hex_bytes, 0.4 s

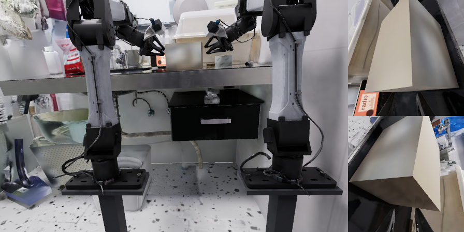R 151 -60 817, -76 44 48, -15 -83 53, 29. L -50 -64 825, 81 43 40, -8 75 -66, 30. Camera 760, -2 27 96, 100 6 0

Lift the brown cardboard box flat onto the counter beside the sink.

80D7FC80A8127FF7FEAEC80C80380E808813801AEC
